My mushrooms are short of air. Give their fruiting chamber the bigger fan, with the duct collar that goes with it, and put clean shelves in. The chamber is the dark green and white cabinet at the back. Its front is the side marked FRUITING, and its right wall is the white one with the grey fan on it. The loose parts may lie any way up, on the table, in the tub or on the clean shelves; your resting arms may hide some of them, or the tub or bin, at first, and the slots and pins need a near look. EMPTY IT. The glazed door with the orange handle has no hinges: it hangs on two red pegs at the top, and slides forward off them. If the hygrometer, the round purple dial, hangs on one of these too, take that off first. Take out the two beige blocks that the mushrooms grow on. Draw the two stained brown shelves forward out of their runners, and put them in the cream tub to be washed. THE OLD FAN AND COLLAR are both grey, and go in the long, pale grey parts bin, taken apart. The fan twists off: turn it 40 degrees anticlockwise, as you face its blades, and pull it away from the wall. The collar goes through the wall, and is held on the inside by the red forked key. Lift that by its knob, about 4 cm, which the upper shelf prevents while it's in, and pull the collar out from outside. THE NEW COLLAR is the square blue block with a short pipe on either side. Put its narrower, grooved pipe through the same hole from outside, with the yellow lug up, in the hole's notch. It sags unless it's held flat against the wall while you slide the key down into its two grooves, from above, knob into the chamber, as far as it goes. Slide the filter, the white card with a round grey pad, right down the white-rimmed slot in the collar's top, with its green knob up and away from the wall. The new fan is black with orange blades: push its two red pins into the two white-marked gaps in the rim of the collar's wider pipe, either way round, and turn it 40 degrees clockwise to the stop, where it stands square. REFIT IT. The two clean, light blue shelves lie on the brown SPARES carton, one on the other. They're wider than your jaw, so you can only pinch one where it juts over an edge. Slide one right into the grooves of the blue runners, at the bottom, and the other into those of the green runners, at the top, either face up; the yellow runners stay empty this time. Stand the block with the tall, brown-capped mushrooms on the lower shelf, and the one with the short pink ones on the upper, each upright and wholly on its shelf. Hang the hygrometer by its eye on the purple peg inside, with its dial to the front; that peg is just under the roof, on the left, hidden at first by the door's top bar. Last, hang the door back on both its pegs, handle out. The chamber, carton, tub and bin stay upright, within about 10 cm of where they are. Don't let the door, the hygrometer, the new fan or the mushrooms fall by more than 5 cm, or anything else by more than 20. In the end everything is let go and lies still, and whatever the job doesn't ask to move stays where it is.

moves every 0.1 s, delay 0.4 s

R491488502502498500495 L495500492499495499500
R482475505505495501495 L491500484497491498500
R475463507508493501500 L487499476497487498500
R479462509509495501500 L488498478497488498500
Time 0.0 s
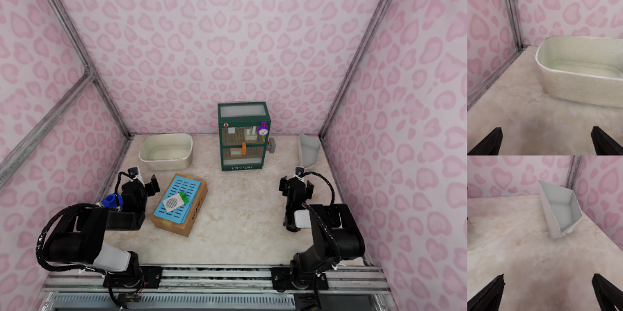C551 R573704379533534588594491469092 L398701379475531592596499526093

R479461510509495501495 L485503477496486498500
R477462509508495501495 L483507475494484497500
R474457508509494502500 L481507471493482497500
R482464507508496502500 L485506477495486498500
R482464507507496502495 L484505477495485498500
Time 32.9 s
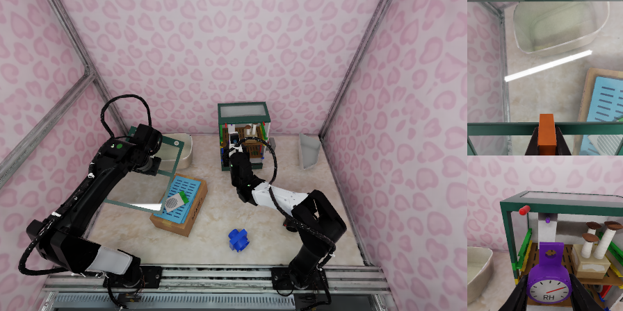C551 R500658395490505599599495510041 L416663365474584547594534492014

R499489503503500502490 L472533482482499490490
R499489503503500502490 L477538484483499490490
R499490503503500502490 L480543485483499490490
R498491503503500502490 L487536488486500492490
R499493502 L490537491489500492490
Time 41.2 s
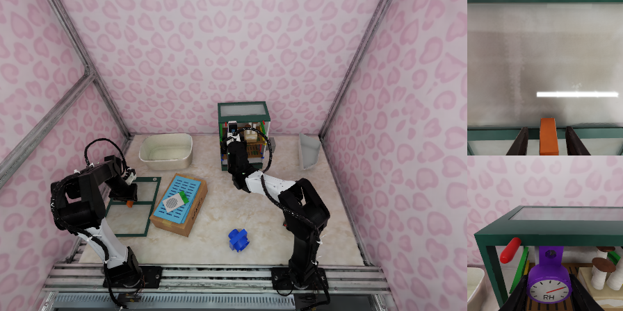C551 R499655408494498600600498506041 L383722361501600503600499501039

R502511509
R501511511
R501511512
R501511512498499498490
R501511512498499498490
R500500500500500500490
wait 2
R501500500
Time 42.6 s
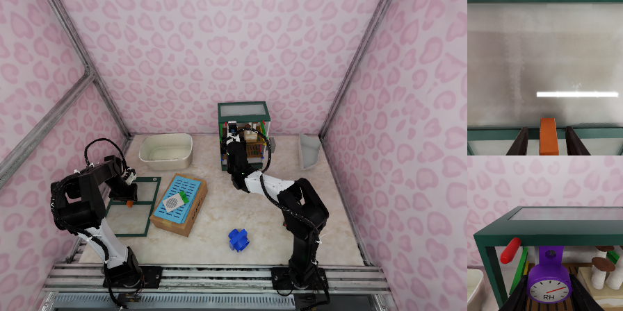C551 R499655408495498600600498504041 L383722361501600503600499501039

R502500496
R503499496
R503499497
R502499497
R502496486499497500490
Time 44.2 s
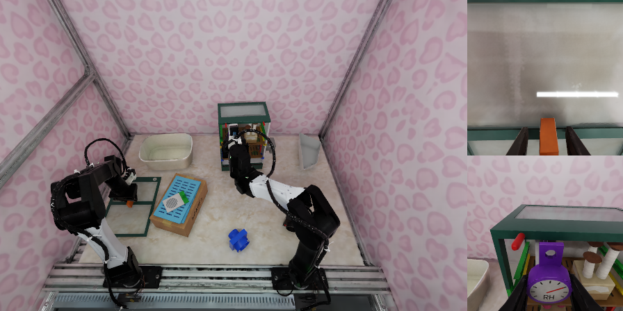C551 R500654401492502600600496508041 L383722361501600503600499501039

R498505510
R498504507
R499504504
R500503502
R500504502
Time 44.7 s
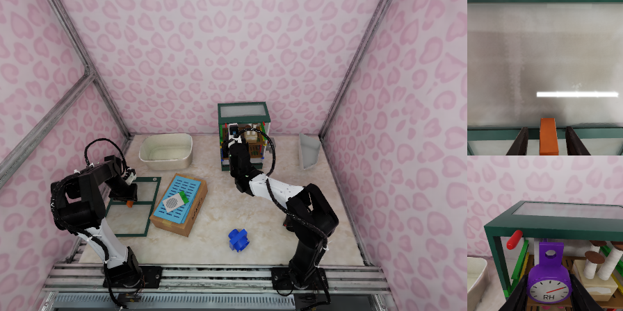C551 R500655403492503600600495508041 L383722361501600503600499501039

R500503502
R500503502
R500503502
R499503501
R499502501
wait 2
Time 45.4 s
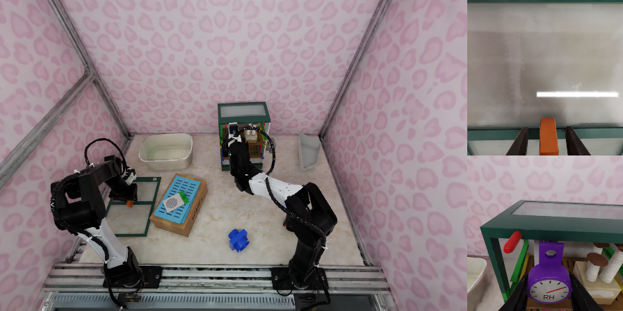C551 R500655404492503600599495509041 L383722361501600503600499501039

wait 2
R498500499501501500490
R496501499
R496500499
R499499500
R499496499
R499495499
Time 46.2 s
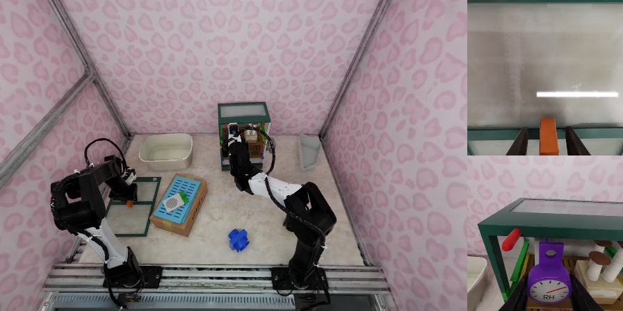C551 R500656404491504600599495509041 L383722361501600503600499501039

R499495499
R499495499
R499495498
R499496498
R499497499
R500498499
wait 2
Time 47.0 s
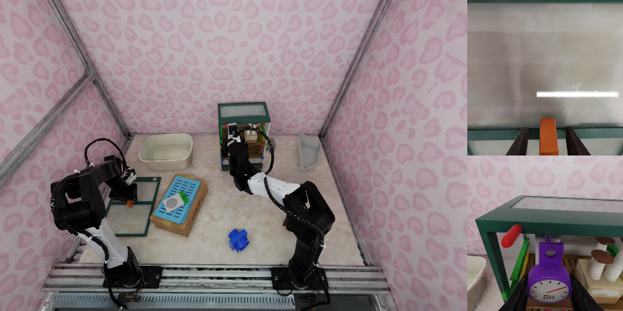C551 R499657405492504600600495508041 L383722361501600503600499501039

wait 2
R501501503
R502501507
R502502509
R502502511
R502503511
R503502512
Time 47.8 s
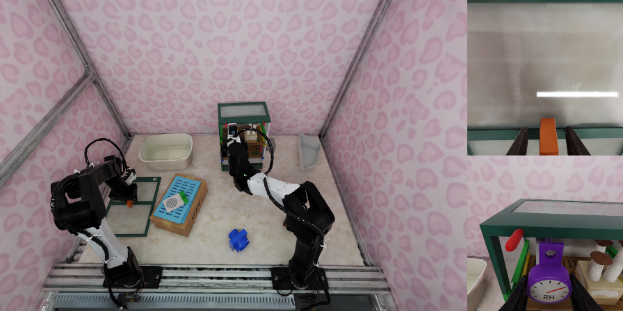C551 R499656405492503600600495508041 L383722361501600503600499501039

R502502512
R501502512
R501503509
R502503506
R502502504
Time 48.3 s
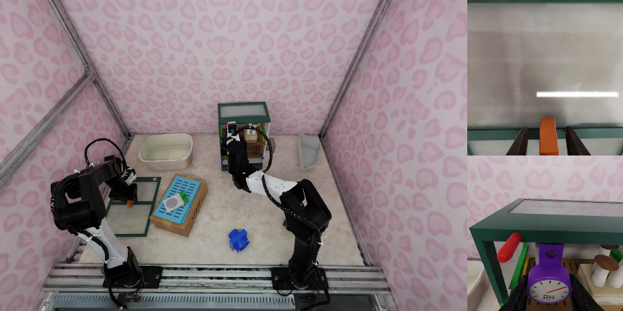C551 R499657407493503600600495507041 L383722361501600503600499501039

R502502504
R502502504
R502502504
R502502503
R501502502
R501503501
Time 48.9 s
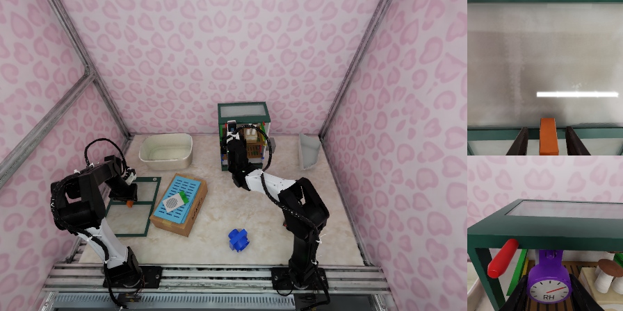C551 R499657409493503600600496507041 L383722361501600503600499501039

R501503501
R501502500
R501503500
R501503500
R501503500
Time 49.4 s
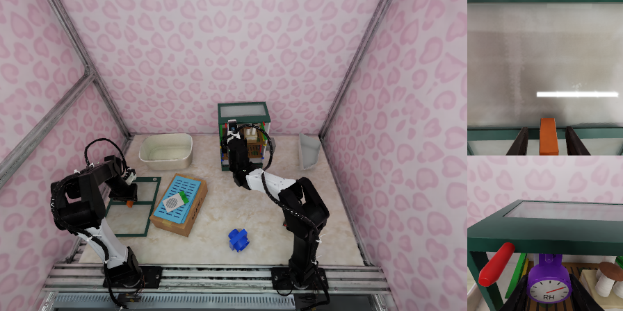C551 R499657410492502600600496508041 L383722361501600503600499501039

R501502500
R501503500
R501502500
R501502500
R501503500
R501502500
R501502500
R500502500
R500502500
R500502500
R500502500
R500502500500500500521 L499485501501500501500
R500502500500500500521 L499470502503500501500
R500502500500500500519 L498456505504500502500
L498457505505500502500
R498498498 L499453502505500502500
R498498498 L501453496
R498498498 L501460495
R499498499 L514465493502501500500
R499498499 L528471489
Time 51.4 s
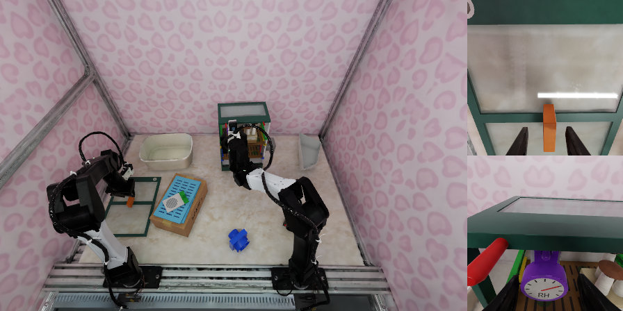C551 R500658411492504600600495508061 L382714363500600506600500501039

R500498499 L537474487502501499500
L541474487504500500500
L540476485505498500500
L537479486505497501500
R500496492 L536479488506497501500
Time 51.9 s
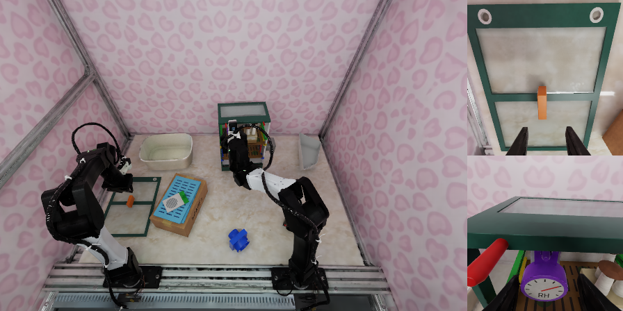C551 R500658411492503600600495508061 L387702361500600507600500500039

R500494484 L536480489506496501500
R500490477501499501500 L534480489506495501500
R501483474503499502500 L533478490507495501500
R503476476504500503500 L532476492508495501500
R505477478504501503500 L532474494509495501500
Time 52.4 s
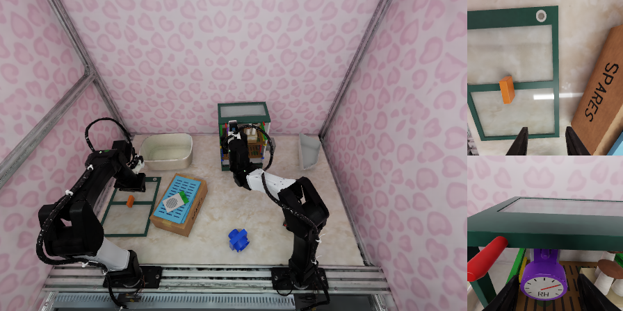C551 R500659410492504600600495508061 L404694357501599513600500497039

R504482484503501502500 L520479497507494501500
R506490482 L520477498508494501500
R508494480 L524475497509494501500
R509497476501501501500 L530472496510495501500
R520497482503501503511 L533474496509496501500
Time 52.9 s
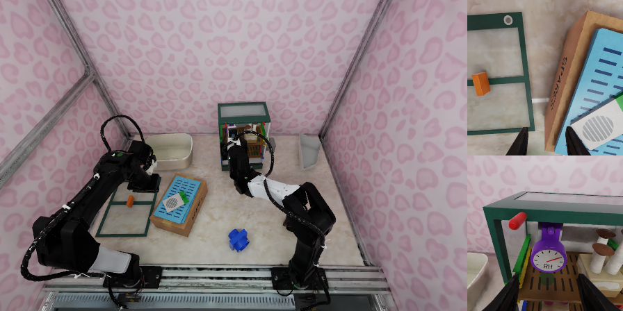C551 R499659402491504599599495509061 L420687354502598519600499495039

R531498489505501505511 L529478498508494501500
R540502495506501506506 L527482499507493502500
R534497500506501506500 L519487501505493502500
R528498503506499506506 L520489502506493502500
R522498505506497507506 L520490502506494502500
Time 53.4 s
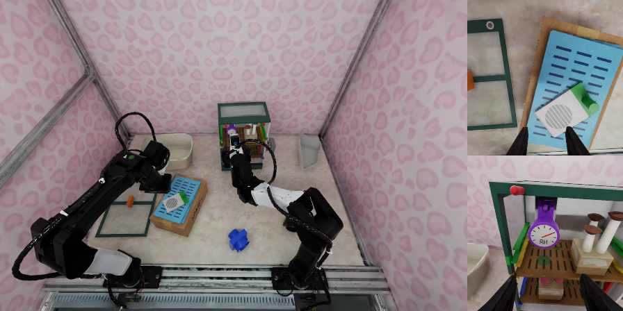C551 R503663395491506599599493509069 L434681351502597525600499495039

R521503505505496506500 L521488502507495502500
R520505506504497506500 L520488503507495501500
R508501511504497505500 L509497507506495501500
R498499515503496504500 L500504509505495501500
R494495516502497503500 L496508511505496501500
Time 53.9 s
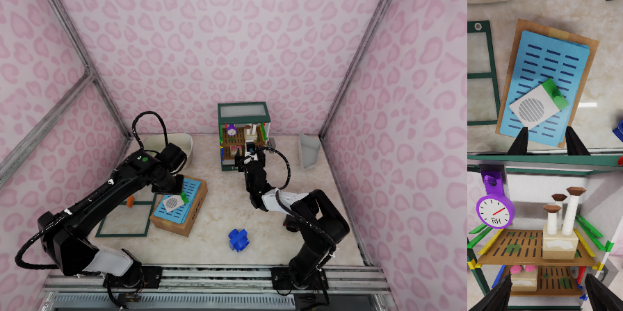C551 R518670396495503600600496505077 L446678348501596528600500497039

R494488516503497503500 L496510511505497502500
R495483516504498503500 L497507511505497501500
R496486514503498503500 L497505512505497501500
R496489514503499502500 L497505512505497500500
R496490513502499502500 L496507511505497501500
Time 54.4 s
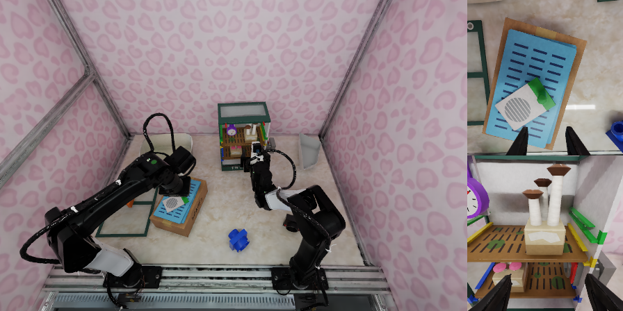C551 R522674400494503600600498506077 L450680348500595530600500499039

R497489513502499502500 L496507511504497501500
R498489510502498502500 L496503510504497501500
R498491508502499502500 L496500510505498501500
R497493506 L496499509504498501500
R497492505 L496499508504498501500
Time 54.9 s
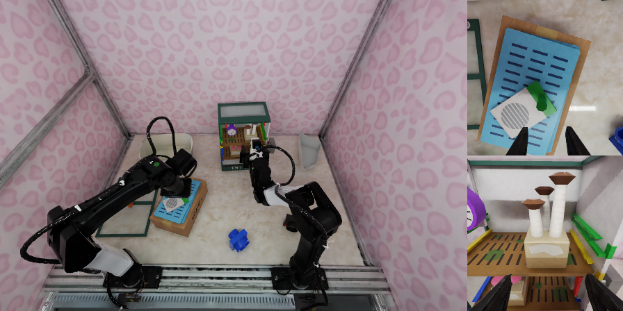C551 R521673404494501600600498506077 L450683349500595530600500499039

R497490505502499502500 L496498508504498501500
R497489505502499502500 L496498508504498501500
R497492504 L496499507503498501500
R498497502 L497499504
L498500502
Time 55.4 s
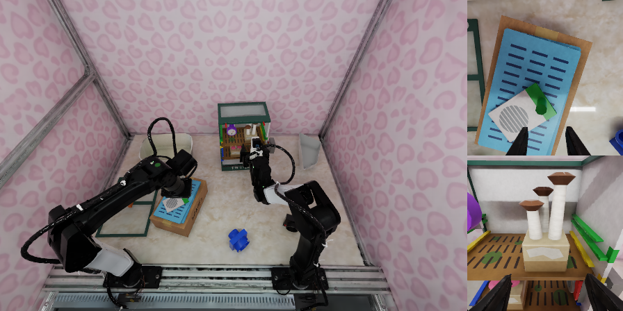C551 R521673405494500600600498506077 L451684349500595531600500500039

R500503500
R500503501
R500503501
R501502500
hold
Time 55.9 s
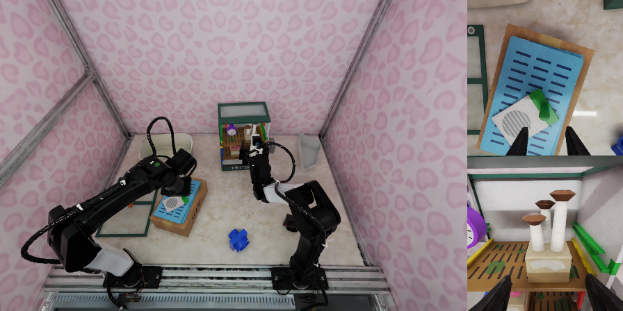C551 R521670406493498600600500507077 L450684351499594533600501502039

hold
hold
hold
hold
hold
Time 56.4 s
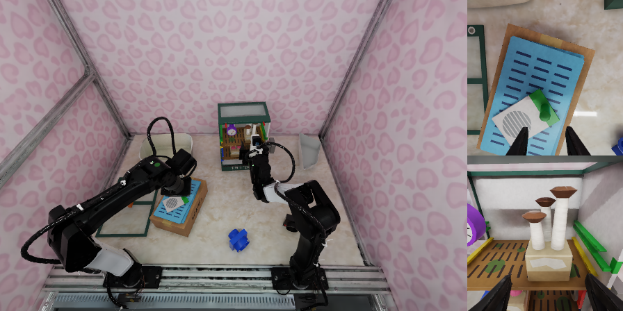C551 R521670406493499600600500507077 L449684351498594534600501502039

R500498509 L500504501502499498500
R499497517 L499509502503499497500
R499497517 L499508502503499497500
R497502515 L501507505503499497500
R497505512 L503506507503499497500
R497504513498500500500 L503509506502499497500
R498503512 L503508505
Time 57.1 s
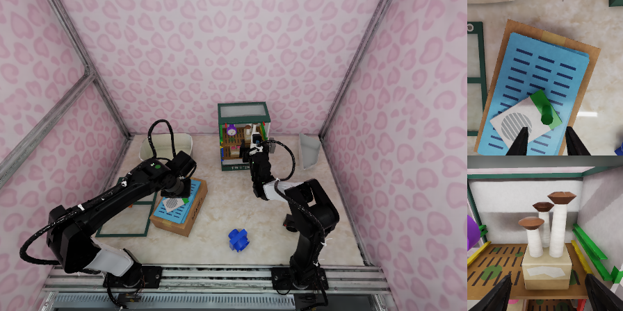C551 R521669409493498600600500507077 L448687351498594533600501503039

R498503510 L503507504
R498504508 L504506504
R498505508 L504508503500500499500
R498505508 L504508503
R498504507 L503508503
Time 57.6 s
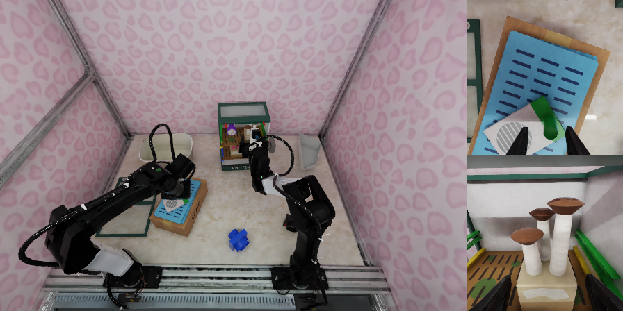C551 R521668414494498600600501506077 L448691352499594535600500504039

R498504504 L503507502
R499504502 L503506501
R499503502 L503504501
R499503502 L502504501
R499503502 L502504500
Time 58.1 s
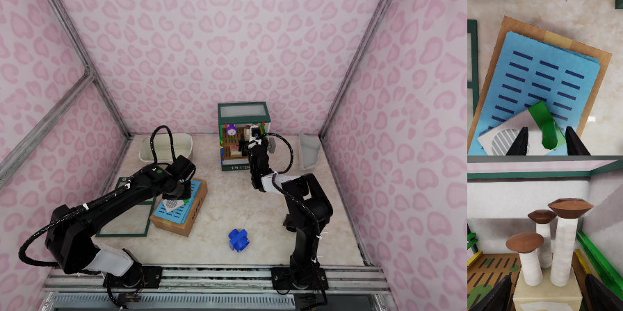C551 R520669416494499600600501506077 L448693353499593536600499505039

R499503501 L502504500
R499502501 L502502500
L502501499
hold
hold
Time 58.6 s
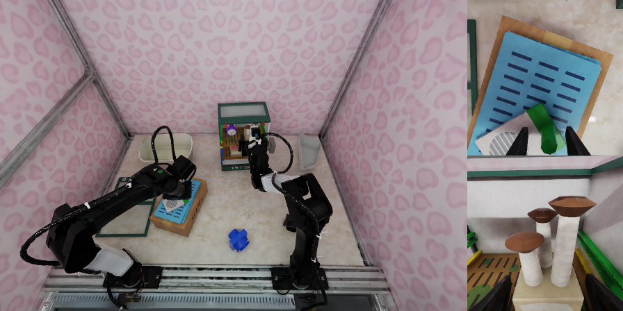C551 R520669416494499600600501506077 L449693353499593536600499505039

hold
R500500500500500500460 L501500499500501500460
R500500500500500500460 L501500500500501500460
R500500500500500500460 L501500500500501500484
R500500500500501499460 L500500500500500500487
R500500500500501499460 L500500500500500500487
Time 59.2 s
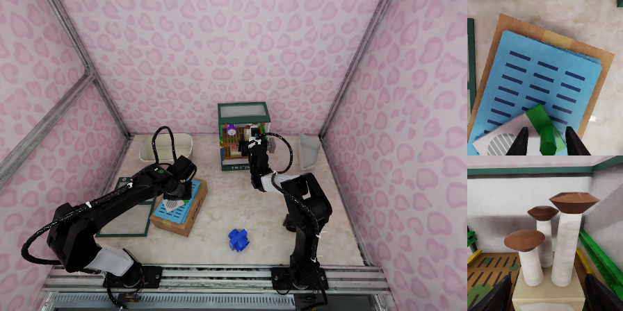C551 R520669417494499600600501506067 L449694353499594535600499505028

R500500500500501500460 L500500500500500500486
hold
hold
hold
hold
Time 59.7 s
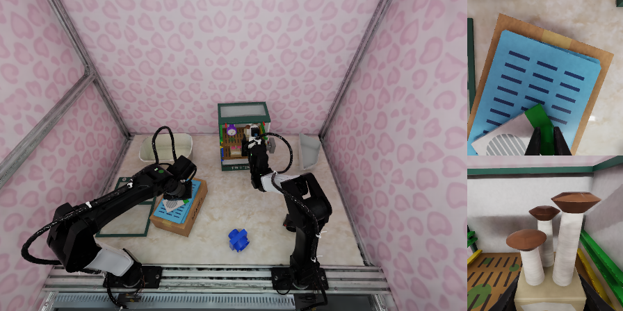C551 R520669417493499600600501507054 L449694353500594535600499505014

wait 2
R501495500 L500490500
R501490500 L500481500
R501490499 L500478500
R501491499 L500478500
R501491498 L499484498
R501491498 L498486497
R501491497 L498486498
R501491497 L499488499
R501491497 L499491499
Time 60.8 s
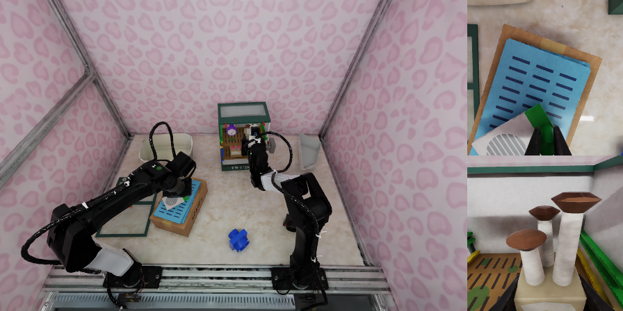C551 R520669417494501600600500506054 L449689354500593536600498505014

R501491497 L500493499
R501492498 L500494500
R501492498 L500494500
R500492499 L500495501
R500493499 L500497500
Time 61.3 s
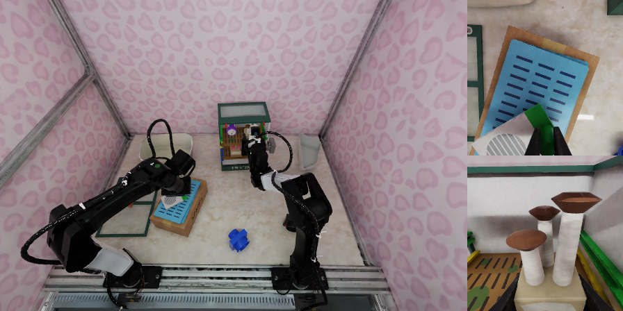C551 R520669417494501600600500506054 L449687353500594535600499505014

R500494499
R500496499
R500496500
R500497500
R500497500
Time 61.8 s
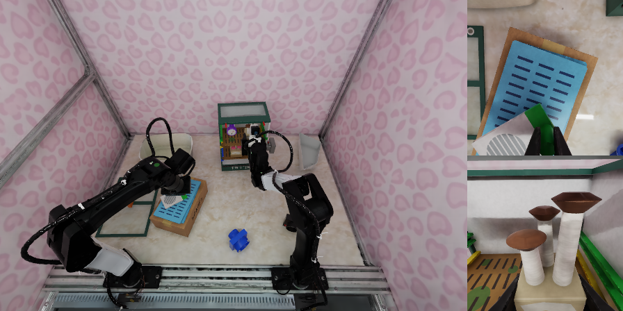C551 R520668417494501600600500506054 L449685353500594535600499505014

R500497500
hold
hold
hold
hold
hold
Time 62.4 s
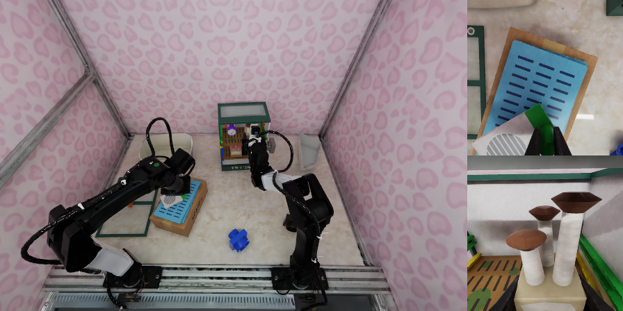C551 R520667417494500600600500506054 L449685353499594535600499505014

hold
R499504485 L500498498501507500490
R498507470499499499490 L500497497502513499490
R498508465 L500496496503515499490
R498505462 L499497496503519499490
R501503461 L499498496503522499490
R503505470 L499500497503518499490
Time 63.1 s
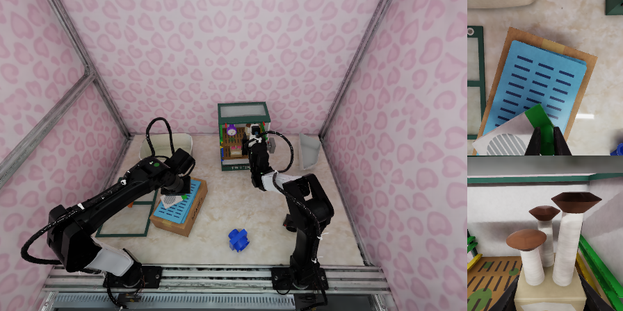C551 R521667415494500600600501506054 L449685353500594535600499502014

R505502469 L500501497502520500490
R507500467498501498490 L501500497503521500490
R506503469497501498490 L501499498503519499490
R508493474496501498490 L501499497503518499490
R510490478495501497490 L501499498503518499490
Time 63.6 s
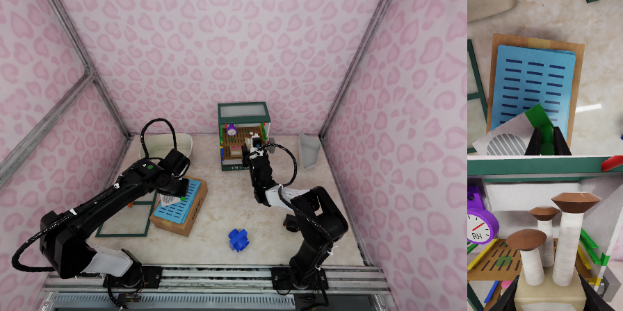C551 R520667400492499600600501508054 L449685352508594534598498481014

R512491477492501495490 L501500497503519499490
R507502483492501495490 L500500498503515499490
R505503493490500494490 L500500497502515499490
R503502502489500493490 L500500496502515499490
R505490506490500494490 L500500495501517500490
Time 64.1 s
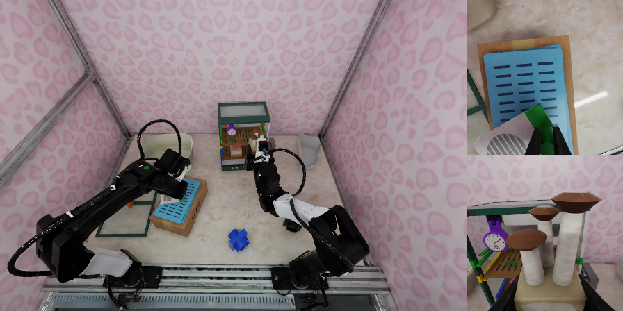C551 R524656388493494600600503507054 L449685351515594532592499461014

R504483505493500496490 L499500494501514500490
R502481515494500496490 L500503494500515500490
R497487525492499495490 L500506494499516500490
R494490535491498494490 L500509494498518500490
R492501531490498494490 L499510494498515501490
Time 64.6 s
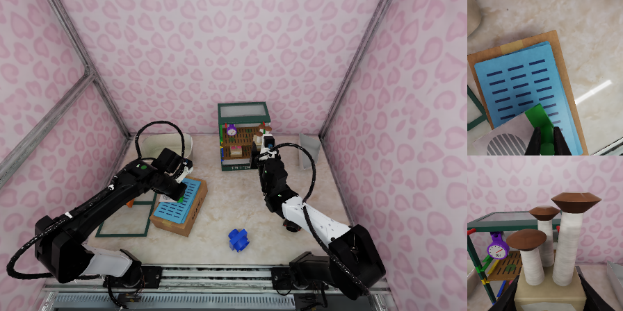C551 R528646385495496600600502505054 L449685350519594529584499446014

R490507533490497494490 L500508495498515500490
R488508537491497495490 L501505495499516500490
R488503545492498496490 L501503496499518499490
R489506536493498496490 L502501497500515499490
R488511536493498497490 L502501497500515499490
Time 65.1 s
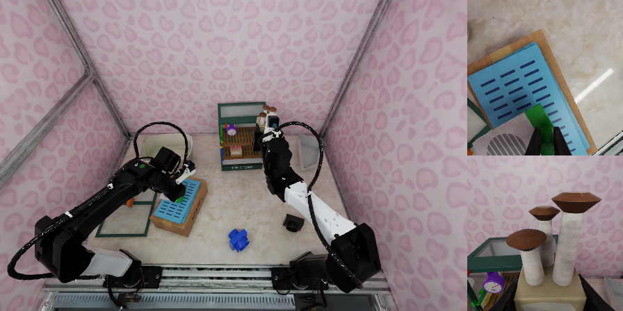C551 R529632392496495600600503504054 L450686350524594526574500432014

R487515540493498497490 L503499496500516499490
R486514547494498497490 L502499496500518498490
R488518539494498497490 L502499497500515498490
R491527528494498497490 L502499496500518498490
R492532520495498498490 L503499495500522498490
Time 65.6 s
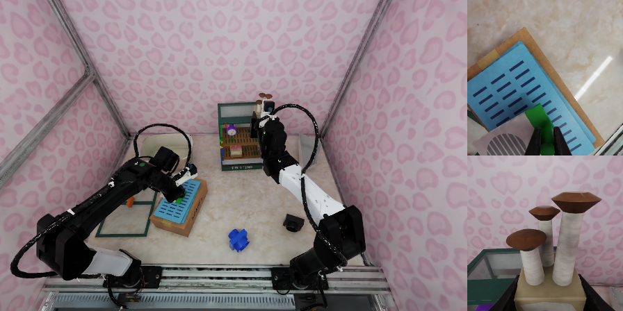C551 R526627405496497600600502504054 L450687349527594520561500421014

R494527514497498498490 L503499494500526498490
R496522510 L503500493500528498490
R497519507499499499490 L503506492500524498490
R498519506 L503510492500519498490
R498519505 L503513493499513498490
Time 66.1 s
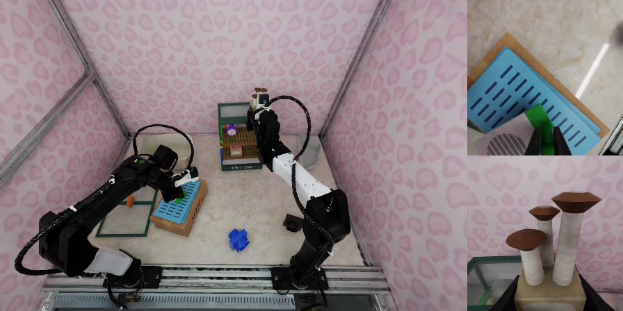C551 R524630415495499600600501505054 L450687348530594514544500410014

R498518505497499499490 L502515493498510498490
R498517505497499499490 L502514495498507498490
R498516505497499499490 L502513497499504497490
R498517505497499498490 L502512498499503497490
R498517505497499498490 L502511498499502497490
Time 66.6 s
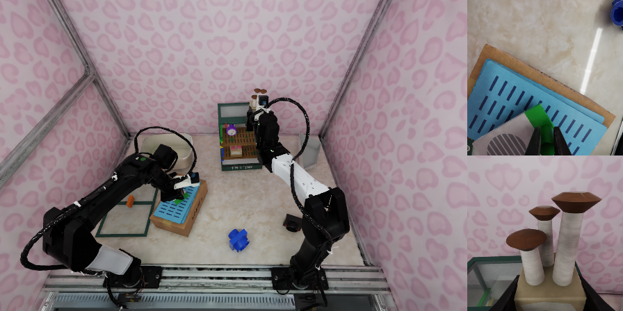C551 R524631416495497600600501505054 L450688347532594508522501402015

R498516505497499498535 L502510498499502497490
R498512505498499499535 L502511498499501497490
R498510504498499499528 L502510498499501497490
R498512504497500499500 L502508498499501497490
R498512503497500499500 L502505498499501497526
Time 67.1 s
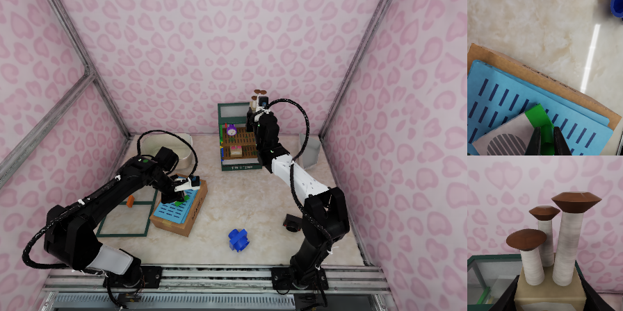C551 R524632416495497600600501505056 L450692346532595506518500402015

R499509501497500499500 L502505497499501497526
R500505500 L502505496498501497521
R500503500 L501504497
R500503500 L501501498
R500503500
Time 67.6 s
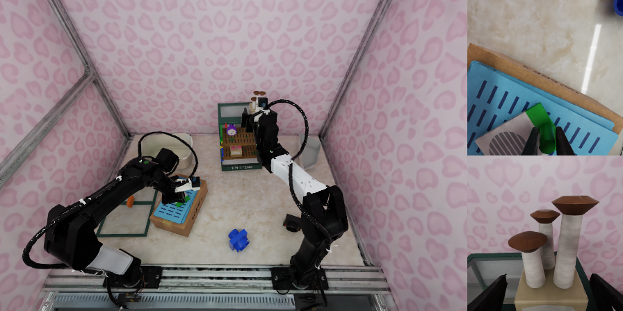C551 R523634417494498600600501506087 L450693347533594507518501402029

R500502499
hold
hold
hold
R500498499
